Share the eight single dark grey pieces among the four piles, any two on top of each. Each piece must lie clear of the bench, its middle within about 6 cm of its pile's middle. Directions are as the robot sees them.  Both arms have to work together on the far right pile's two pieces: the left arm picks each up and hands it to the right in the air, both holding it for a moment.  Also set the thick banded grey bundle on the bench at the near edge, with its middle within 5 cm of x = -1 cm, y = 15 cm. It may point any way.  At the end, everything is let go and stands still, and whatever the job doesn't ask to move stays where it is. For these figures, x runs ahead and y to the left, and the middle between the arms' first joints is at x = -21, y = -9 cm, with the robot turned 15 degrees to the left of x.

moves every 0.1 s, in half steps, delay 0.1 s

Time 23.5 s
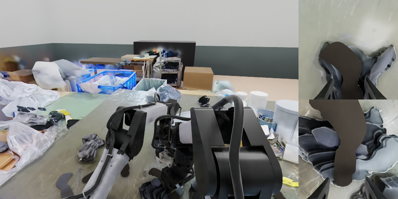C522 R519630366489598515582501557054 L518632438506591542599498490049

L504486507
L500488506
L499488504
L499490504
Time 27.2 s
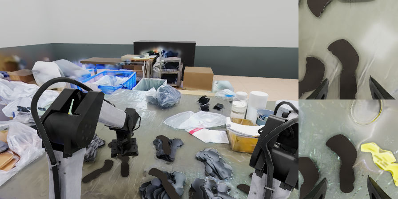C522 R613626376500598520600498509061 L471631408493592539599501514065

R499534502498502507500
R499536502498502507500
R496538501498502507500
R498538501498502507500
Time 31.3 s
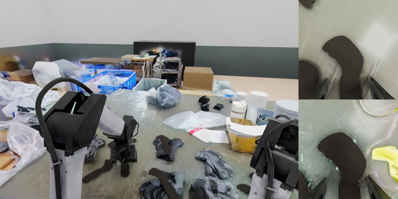C522 R611638375497598519599501510061 L470638407495591540599500511065

R498504499 L502506499
R498504499 L501506498
R498504499 L500506500
R498504499 L500506500
L500506500
R498504499 L500506500
L500506500
L500506500
L500506500
L500506500
L500506500
R499502498500502500460 L499506498498500501460
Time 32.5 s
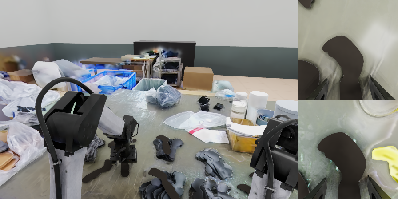C522 R611638375497598519599501511061 L470638407495591540599500510065

R499502498500502500460 L499506498498500501460
R498502499499500502480 L504504499498500499478
R498502499499500502487 L506504498498502499488
R499500502500500500487 L506504498498502499489
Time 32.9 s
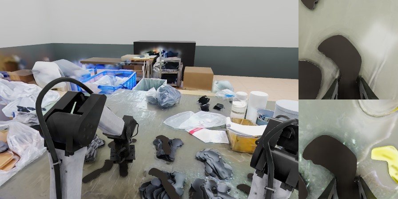C522 R612638375498598520599500511034 L469638407494591541599502511034

R499500502500500500487 L506504498498502499489
L506504498
L506504498
L506504498
L506504498
L506504498
L506504498
L506504498
L506504498
R505486505 L508490506
R509470510 L509474512
R502430514 L528436526501506498490
R494398516505500495490 L546398540507512496490
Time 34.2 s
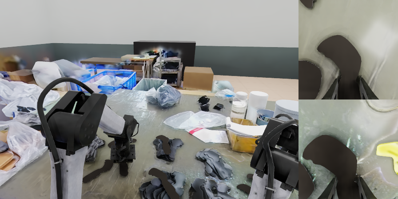C522 R610636374494598517599504510034 L469638407494593537599502510034

R451382503506500492490 L578378566515518494490
R421368500511498487490 L604376580519524495490
R379380489511496487490 L623400581517528495490
R361402481511496489490 L628422578514528496490
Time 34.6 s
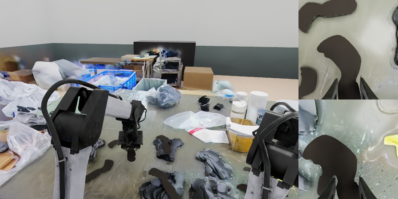C522 R600623371492599515599506510034 L480624415499593538600501502034

R354446472508500492490 L629442580512528497490
R353474467504502493490 L631452581514526496490
R363498468504502493490 L626468578515526496490
R374508471504504493490 L620480572514524496490
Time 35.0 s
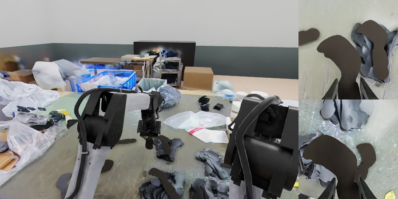C522 R570617365493598517599505514034 L504620429506592540599500485034

R400522475504504493490 L601500562512522497490
R420530480504506493490 L588512559514520496490
R449534489504506491490 L558518540512516497490
R470534496502504491490 L540518525510514497490
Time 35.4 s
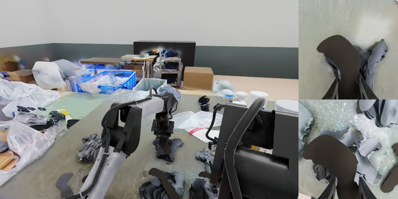C522 R555623361493598518599504514034 L517626437511591540597499476034

R491522504504504491490 L525500516512510497490
R503514510504502491490 L520488513512506497490
R507502511504502493517 L513486503506504498517
R506498509504500493517 L510486497504504499518
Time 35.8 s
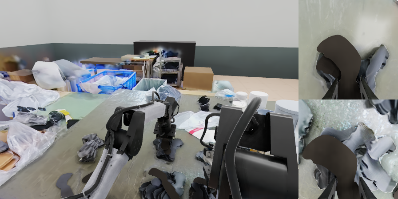C522 R552627360494598518599504511036 L519630440513590542596499472036

R506498507502498493512 L510484497504502499512
R506498507502498493500 L508484498
R506498507502498493500 L508484500
R506498507502498493500 L508484500
